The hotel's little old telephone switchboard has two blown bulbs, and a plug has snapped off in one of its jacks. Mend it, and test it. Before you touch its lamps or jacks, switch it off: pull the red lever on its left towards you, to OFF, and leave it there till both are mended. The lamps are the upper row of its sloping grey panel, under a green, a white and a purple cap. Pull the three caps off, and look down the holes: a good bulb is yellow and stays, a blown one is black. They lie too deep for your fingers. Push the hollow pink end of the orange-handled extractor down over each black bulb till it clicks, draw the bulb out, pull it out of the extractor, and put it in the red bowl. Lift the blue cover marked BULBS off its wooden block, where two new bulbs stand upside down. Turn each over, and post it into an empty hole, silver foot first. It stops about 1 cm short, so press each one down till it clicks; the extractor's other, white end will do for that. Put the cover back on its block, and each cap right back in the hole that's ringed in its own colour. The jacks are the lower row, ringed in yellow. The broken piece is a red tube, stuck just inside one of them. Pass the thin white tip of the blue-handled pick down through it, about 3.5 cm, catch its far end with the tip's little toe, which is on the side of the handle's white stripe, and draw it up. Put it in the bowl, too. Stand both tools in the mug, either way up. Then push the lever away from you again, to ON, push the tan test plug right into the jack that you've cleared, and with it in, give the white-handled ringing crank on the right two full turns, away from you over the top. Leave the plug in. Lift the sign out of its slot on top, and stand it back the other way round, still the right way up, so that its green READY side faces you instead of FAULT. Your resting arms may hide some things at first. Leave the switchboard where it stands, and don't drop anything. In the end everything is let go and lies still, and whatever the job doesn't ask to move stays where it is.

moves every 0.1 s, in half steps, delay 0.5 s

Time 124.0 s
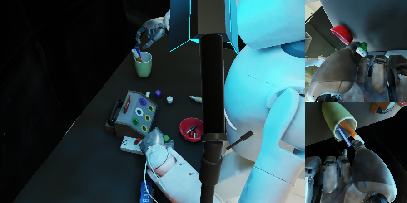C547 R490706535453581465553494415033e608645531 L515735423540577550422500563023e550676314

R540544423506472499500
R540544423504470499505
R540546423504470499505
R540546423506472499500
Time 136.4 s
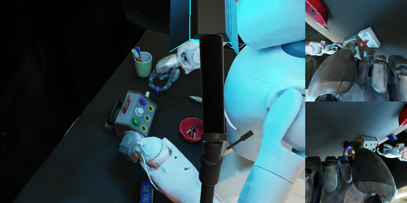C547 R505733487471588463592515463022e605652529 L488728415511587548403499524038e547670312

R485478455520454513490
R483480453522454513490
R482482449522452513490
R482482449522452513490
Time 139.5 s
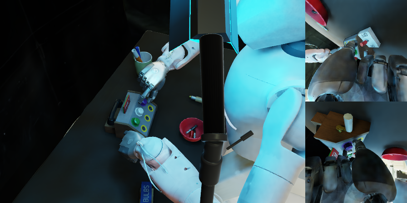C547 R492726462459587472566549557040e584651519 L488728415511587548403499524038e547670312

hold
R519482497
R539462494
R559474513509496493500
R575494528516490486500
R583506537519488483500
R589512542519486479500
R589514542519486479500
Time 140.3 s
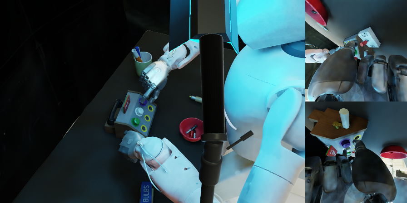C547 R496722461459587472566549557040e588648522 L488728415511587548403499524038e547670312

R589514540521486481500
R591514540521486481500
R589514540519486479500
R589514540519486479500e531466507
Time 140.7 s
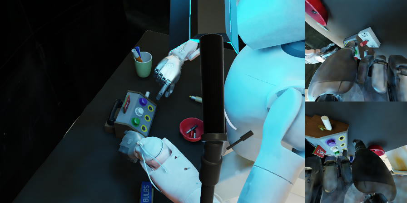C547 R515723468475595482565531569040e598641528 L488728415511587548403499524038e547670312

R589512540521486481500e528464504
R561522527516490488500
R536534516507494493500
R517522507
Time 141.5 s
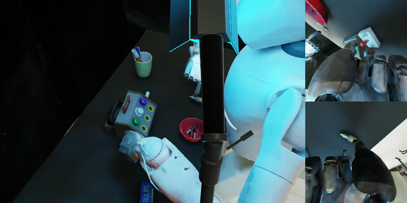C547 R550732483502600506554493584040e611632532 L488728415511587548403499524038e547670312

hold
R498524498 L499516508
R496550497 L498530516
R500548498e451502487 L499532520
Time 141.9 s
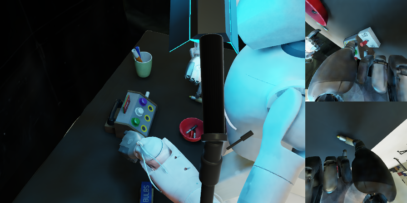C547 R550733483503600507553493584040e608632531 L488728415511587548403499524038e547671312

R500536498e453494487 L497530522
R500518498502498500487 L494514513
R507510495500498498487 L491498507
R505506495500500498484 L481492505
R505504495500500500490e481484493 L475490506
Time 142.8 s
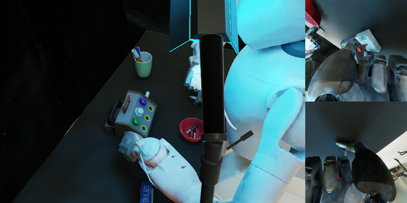C547 R550743482503600507553492584021e599632529 L486734420512587548403499524038e545676318

R502486500e491478495 L479510505
R500468500e497464495 L483510506
R496462499 L491506503
R500464500
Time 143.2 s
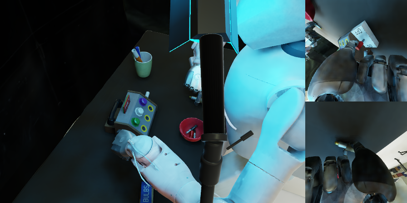C547 R550744481503600507553493584020e597630528 L480734421512587548403499524038e543677321

R500480500 L504476488
R500496502e489486492 L510452475
Re483486491 L532444489514506500500e524484459
L555444508530514503500e532490460
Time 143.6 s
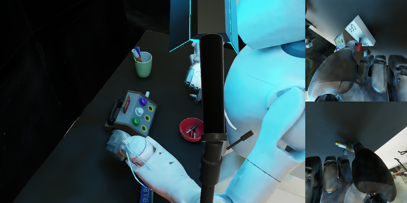C547 R550738481503600507553493584020e596626527 L476736422512587548403499524038e542677323

L570446517534516503500
L576444522536518501500
L579444526538520502500
Re487490492 L579444526538518504500
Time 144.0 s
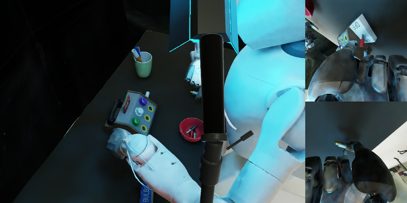C547 R551736482503600507553493584020e597623527 L480727420512584552404498527038e544675318

Re485488492 L579446526538518502500
L579446526538518502500
L577442528538518504500
L579442528538518502500e525528508
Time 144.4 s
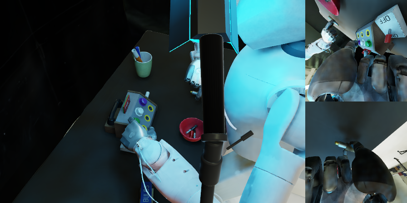C547 R551736482503600507553493584020e596622526 L497713425520566572409486538038e550673312

L562464534526514500500e524536518
L543486539516508500500
L521494523508504501500
L503498505
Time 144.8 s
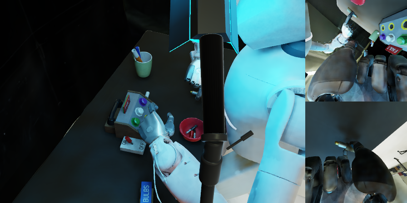C547 R550736482503600507553493584020e595621525 L515700431530543585415472545038e555675310

hold
hold
R489482476488518488490
R479464454476538474490
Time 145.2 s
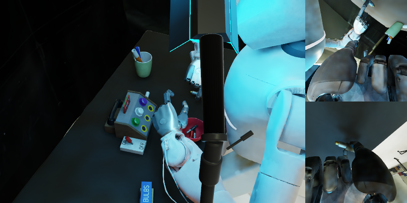C547 R550736482503600507553493584020e595621525 L525695437536531588419465546038e558680313

R477460452472540471490
R477460452472540473490
R473458451472542473490
R471456451472542473490
R467456452468534469490
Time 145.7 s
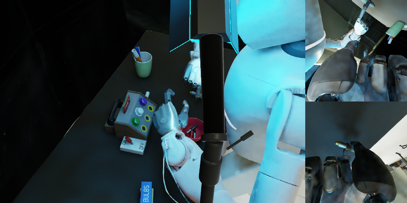C547 R548732477513599496565495576020e594621525 L525695437536531588419465546038e558680313

R461454452465528466490
R457452449463526466490
R455452449463526466490
R453452450463526466490
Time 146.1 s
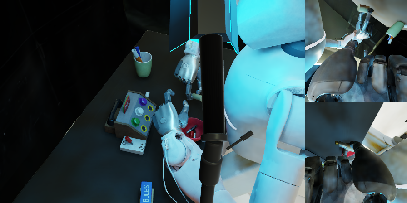C547 R542722466527591467585494552020e594623525 L525695437536531588419465546038e558680313

R451450450460526468490e488542498
R474474472478514483490e498532502
R499498496497502495490
hold
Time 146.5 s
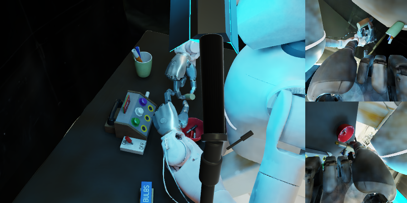C547 R532711455537568436592482535020e590627524 L525695437536531588419465546038e558680313

hold
hold
L506508513
L512514526498500498500
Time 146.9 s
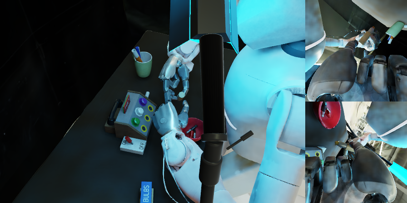C547 R526705448538550422592474528020e588632524 L525695437536531588419465546038e558680313

L510510526
L509508522
L509506522
L509506520
L504504511500500500468
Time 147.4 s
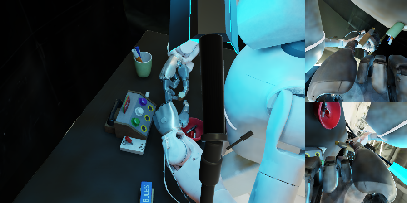C547 R526705448538550422592474528020e588632524 L526697440537531588418465546038e558682315

L499500504500500500468
L498500500500500500491
L500500500500500500491
L500500500500500500491
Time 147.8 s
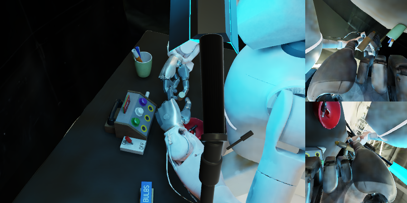C547 R526705448538550422592474528020e588632524 L528698444537531587418466547038e558685318

hold
hold
hold
hold
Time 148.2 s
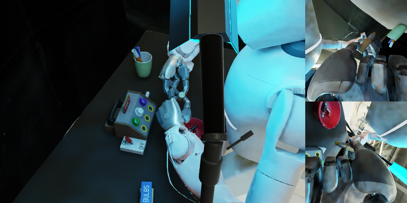C547 R526705448538550422592474528020e588632524 L528698445537531587419466547020e558685319

hold
hold
R500500500500500500527
R500500500500500500527
R500500500500500500515
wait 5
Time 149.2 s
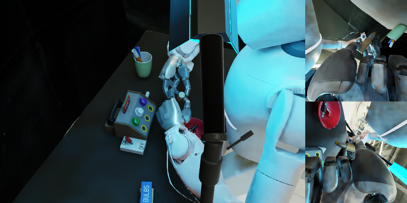C547 R526705448538550422592474528041e588632524 L528698445537531587419466547020e558685319

hold
R488486523
R479474543
R471478546497508495500
R467488542494514489500e517522509
R464506535487526476508e515538508 L478524497489494521490
R459524532483540467508 L456548493477490543490
R457526530483542465509 L451550492473488546490
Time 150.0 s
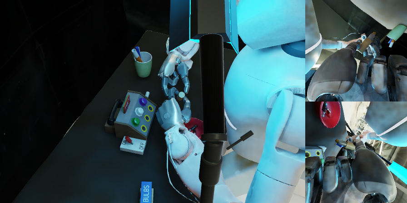C547 R524702453538550422592474529041e589632524 L528698445537531587419466547020e558685319

R457526530483540465507 L453550493473488546490
R457526528481540465509 L453550491475488547490
R460528526481542465506e506528501 L453550491475488547490
R459528528483542465508e506526501 L464540497483492530490
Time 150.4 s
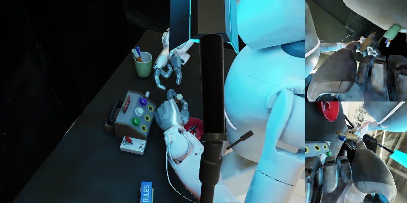C547 R515703461528536411591461513048e591636525 L523704444527545585423457547020e556685319

R457526530483540463506 L473530502494496511490
R457524528481540465508 L487516504
R457526528481542465506 L500502502
R457528528483540465509 L500498500e482486497
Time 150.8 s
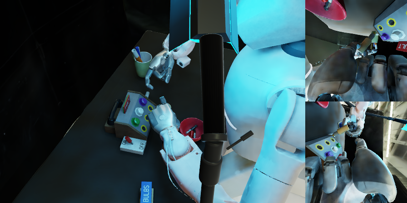C547 R506709467505517402577437493058e591641525 L513716442498567574437441551020e554684320

R457526528483540465507 Le478482497
R461522518484536469507
R467518507486532474505
R478510487492516485500
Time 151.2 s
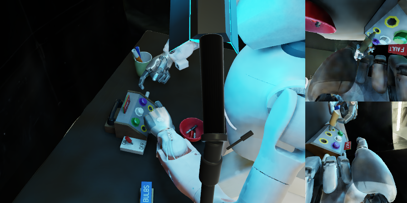C547 R496714474476506403552417482068e591646524 L510720443494568573439440552020e552684321

R487504468
R493502479 Le488490498
R499500494 Le488490498
hold
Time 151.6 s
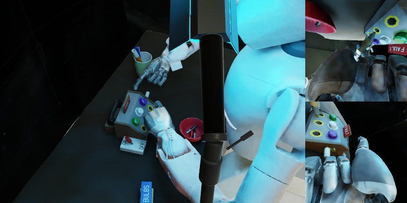C547 R488719478450503413525405482078e589648523 L509720443494568573439440552020e550682321

hold
hold
R499500496
R499500492
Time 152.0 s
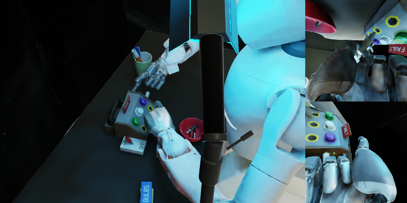C547 R486719474450503414524404482078e587649522 L509720443494568573439439552020e549682321

R502500488
R504500488
R506500487
R507500483
R504500486
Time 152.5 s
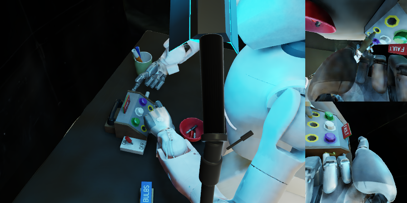C547 R486719473450503414524404482078e587649522 L510720443494568573439439552020e549681321

R503500490
R511502510
R518504527
R523512532
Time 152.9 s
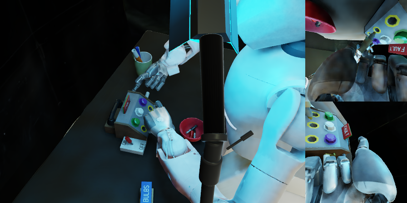C547 R486719472449504414524405481078e587649522 L510720443494568573439439552020e549681321

R528518527
R535526520
R538532514
R541534510
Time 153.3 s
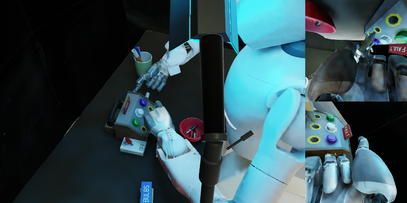C547 R488720474450503414524404483078e588649523 L510720443494568573439439552020e549681321

R541534510
R523518506
R506504501
hold
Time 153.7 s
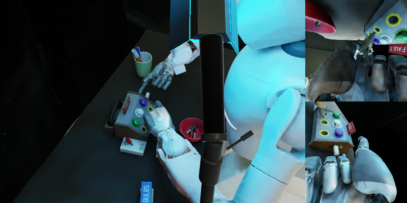C547 R496725478449503414524404482078e592649525 L510720443494568573439439552020e549681321

hold
hold
L497502504502504500490
L495504507504506501490
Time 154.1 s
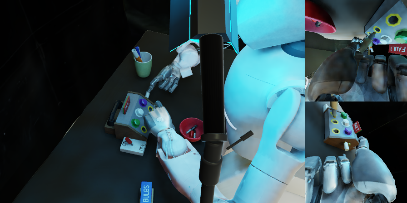C547 R501729479450503414523404483078e595651526 L510720443494568573439439552020e549682321

L493508505
L491510503
L487514504
L485518504e486498514
L487518504e484498512
L483516504
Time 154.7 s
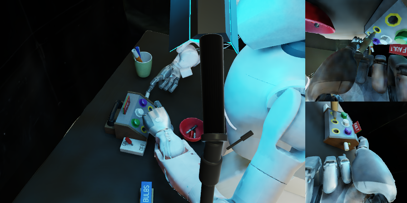C547 R501729480450503414524404482078e595651526 L508721443495567574441438552020e548682322

L487514504
L489514504
L489512504
L490512502
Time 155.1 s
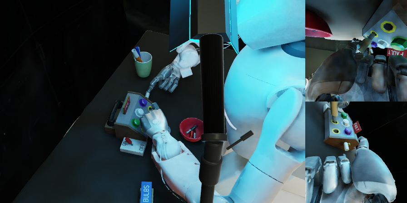C547 R501729480450503414524404482078e595651526 L505725444495567574441438552020e546683325

L494506501
Le492494501
Le492492501
hold
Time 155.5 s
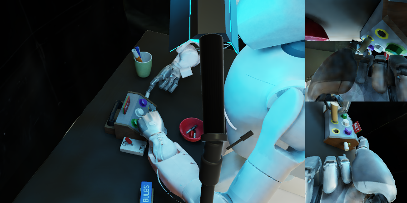C547 R501729480450503414524404482078e595651526 L503728445496567574441438552020e545684327

hold
hold
R494500487 L498502500500498500520
R488500472 L498502500500498500520
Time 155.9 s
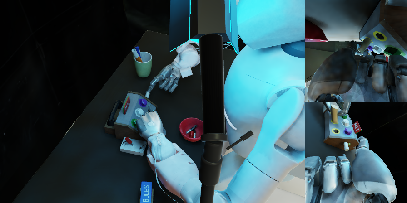C547 R501729480450503414524404482078e595651526 L503728445496567574441438552020e544684328

R489500468 L498502500500500500512
R491500468
R501496480 L510482489
R511492494 L517464478
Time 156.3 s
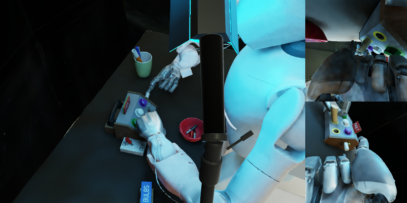C547 R500729479450504414524405482078e594651525 L503728445495567574441438552023e544683328

R514486500 L511466479494498497500
R512482498 L506470487491498495500e490470474
R510478500 L496478497485498492500e483474489
R508474499 L487484508479496489500
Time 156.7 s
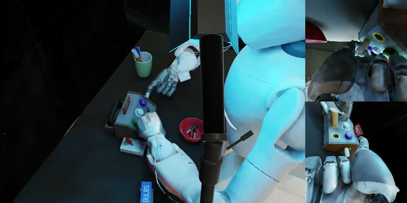C547 R499729472450503414524404483078e593651524 L503726444495566575441438552034e544682326

R500472502 L486482512478494487500
R493468503 L486482512478496487500
R485470504 L486482514479496489500
R479474505 L485480516479496489500
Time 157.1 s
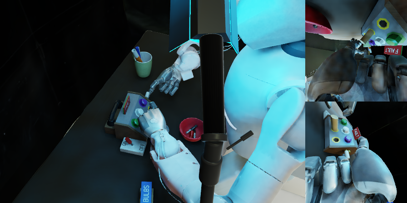C547 R502725472450503414524404483078e595649526 L504720442497572569438445555034e543677322

R473482506 L485482516478496487500
R469490507 L484482514477496488500
R469500507 L484480514479496489496
R469506507 L486480514480494487500
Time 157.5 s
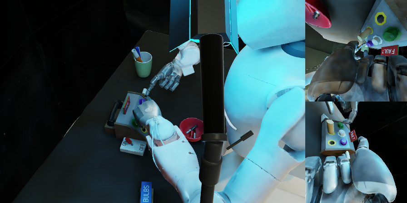C547 R500718472450503414524404482078e597646527 L501717444502583556430461560034e538675324

R473516504 L485482516478496487500
R475522502 L485484516477496488500
R484528502 L483484516479496489500
R490532500 L483486516480496487500
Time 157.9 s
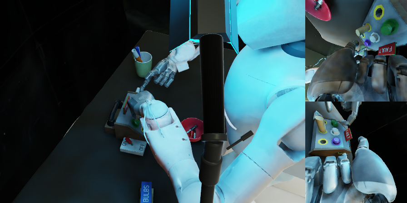C547 R494716474449503414524405482078e593646526 L497713447510591541425479563034e533673330

R500534498 L483486518477496490500
R509534495 L481488517477496494500
R515530494 L479490519477498503500
R521526493 L479494519476500509500
